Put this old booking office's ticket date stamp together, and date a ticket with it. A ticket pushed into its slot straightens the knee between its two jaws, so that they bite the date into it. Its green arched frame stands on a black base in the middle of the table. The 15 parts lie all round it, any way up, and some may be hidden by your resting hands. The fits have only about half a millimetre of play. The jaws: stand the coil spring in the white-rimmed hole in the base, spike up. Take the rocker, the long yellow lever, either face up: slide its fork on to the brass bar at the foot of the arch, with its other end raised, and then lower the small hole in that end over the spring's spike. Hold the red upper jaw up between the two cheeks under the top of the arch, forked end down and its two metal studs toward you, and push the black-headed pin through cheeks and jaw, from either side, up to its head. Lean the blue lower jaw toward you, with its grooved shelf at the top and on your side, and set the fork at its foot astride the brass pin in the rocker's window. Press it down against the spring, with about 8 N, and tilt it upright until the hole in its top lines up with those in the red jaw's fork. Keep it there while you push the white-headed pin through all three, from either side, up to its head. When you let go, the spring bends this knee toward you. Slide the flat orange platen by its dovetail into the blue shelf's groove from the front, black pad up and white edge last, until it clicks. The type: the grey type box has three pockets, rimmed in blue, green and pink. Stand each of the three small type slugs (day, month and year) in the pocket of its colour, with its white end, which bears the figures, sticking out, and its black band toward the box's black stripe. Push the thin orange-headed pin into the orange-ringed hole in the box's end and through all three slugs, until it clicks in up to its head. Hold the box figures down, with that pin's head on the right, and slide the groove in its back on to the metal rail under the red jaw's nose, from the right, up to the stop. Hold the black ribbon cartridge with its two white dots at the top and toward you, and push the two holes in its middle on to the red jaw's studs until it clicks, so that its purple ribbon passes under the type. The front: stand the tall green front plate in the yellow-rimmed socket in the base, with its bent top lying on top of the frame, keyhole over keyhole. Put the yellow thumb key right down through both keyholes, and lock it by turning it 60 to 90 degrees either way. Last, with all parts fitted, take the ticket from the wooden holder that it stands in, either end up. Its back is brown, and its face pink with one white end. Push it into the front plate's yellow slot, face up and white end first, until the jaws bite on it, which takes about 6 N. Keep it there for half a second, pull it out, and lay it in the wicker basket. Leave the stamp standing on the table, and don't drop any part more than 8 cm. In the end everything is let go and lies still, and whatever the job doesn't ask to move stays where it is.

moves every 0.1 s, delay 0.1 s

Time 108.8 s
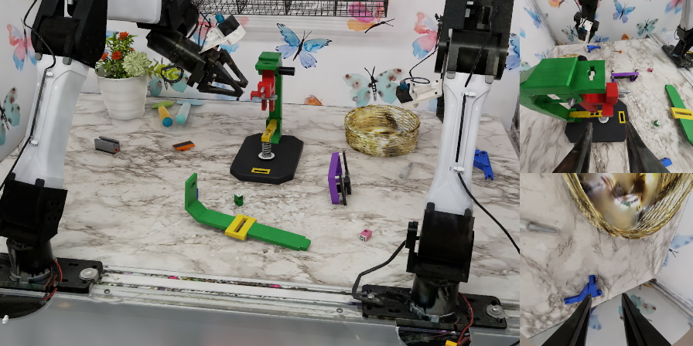C528 R600632546517592535525462589040 L491608540585549484479504402039

R511518480484502501500
R509516481485501501500
R507516482486501501500
R505514481488501501500
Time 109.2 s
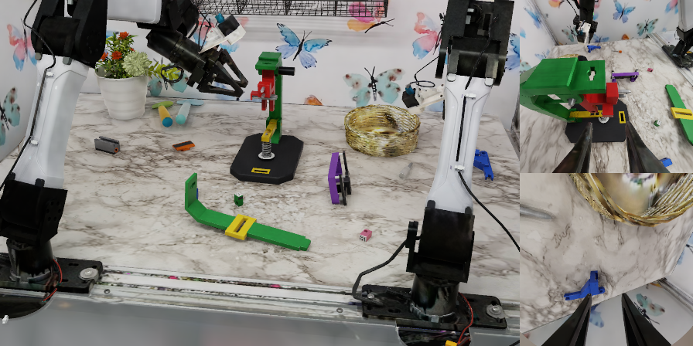C528 R604634546519595526527469591040 L491608540585549484479504402039

R505514482489501502500
R506514483490501502500
R506514485491501502500
R504513484491500502500
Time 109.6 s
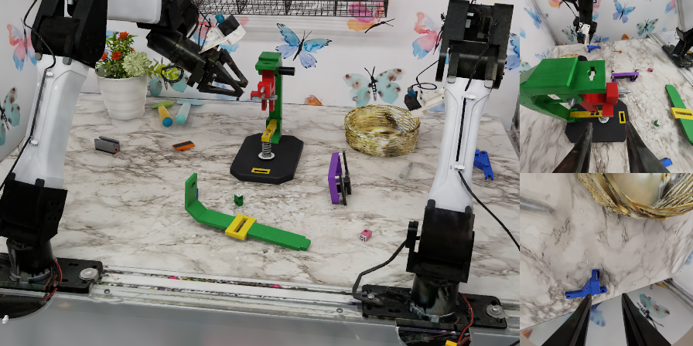C528 R606636546520595522528473592040 L491608540585549484479504402039

R502511484492500503500
R500509485493499503500
R500509486493499503500
R500509486494499503500
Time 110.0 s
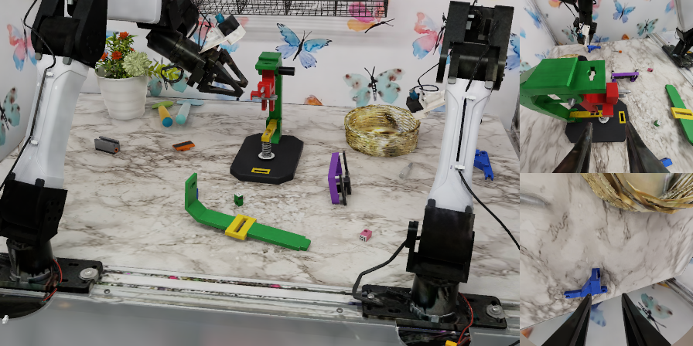C528 R607637545521596521528474592040 L491608540585549484479504402039

R500509486494499503500
R499508487494499502500
R498508490495499502500
R496507494496499502500
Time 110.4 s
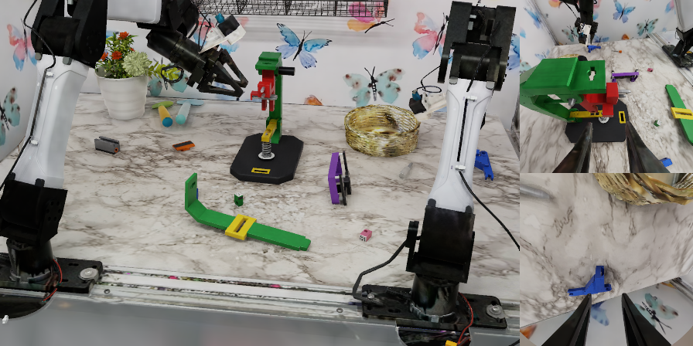C528 R608637543520596518529477593040 L491608540585549484479504402039

R497505496
R497503499
hold
hold
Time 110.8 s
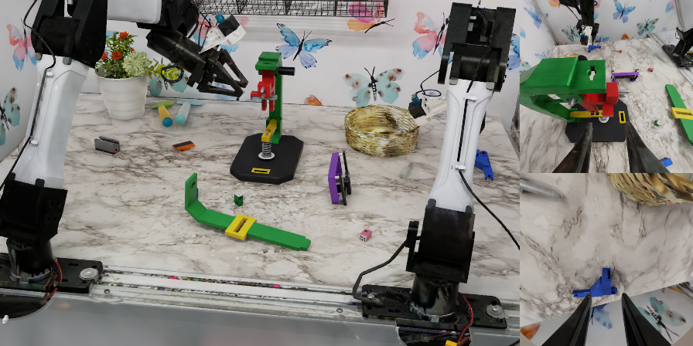C528 R607639541518597515529480594040 L491608540585549484479504402039

hold
R500503502
R499507502
R501511502
R502513502
R503511503
R503510504
